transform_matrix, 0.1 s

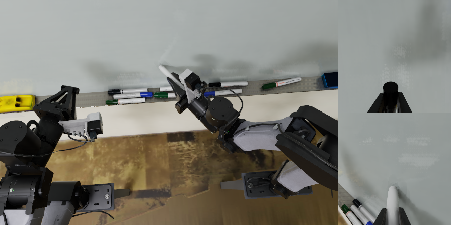R 313 -4 174, 79 61 -1, 61 -79 1, 16. L 259 261 244, 92 -29 -27, -25 8 -96, 17. Camera 16 21 811, 29 -1 -96, -7 -100 -1
right matrix: 0.005 0.610 0.793 0.313 0.017 -0.793 0.610 -0.004 1.000 0.010 -0.015 0.174; gripper: 0.016
left matrix: -0.298 -0.253 0.920 0.259 -0.955 0.082 -0.287 0.261 -0.003 -0.964 -0.266 0.244; gripper: 0.017

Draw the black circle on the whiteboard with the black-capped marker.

right matrix: -0.082 0.524 0.848 0.322 -0.057 -0.852 0.521 -0.060 0.995 -0.006 0.100 0.205; gripper: 0.000
left gripper: 0.000
